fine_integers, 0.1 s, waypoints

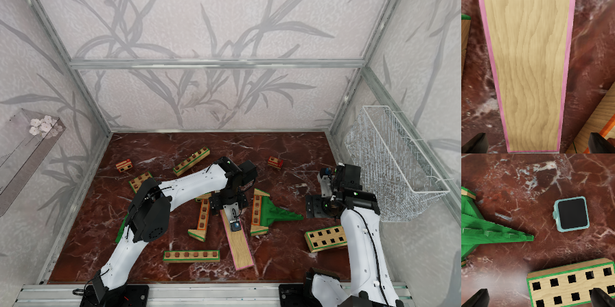R 230 -346 171, 42 0 -91, 0 -100 0, 82. L 272 -46 68, -1 2 -100, -26 97 2, 83. Camera -130 -57 876, 64 0 -77, 0 -100 -1
22976,-34623,17078,30660,-8,6762,8175,27232,-4571,6763,4034,-31071,-353,8319

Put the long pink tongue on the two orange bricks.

22957,-34663,17051,30752,97,6604,8186,27615,-4945,4233,4054,-31212,-36,8354
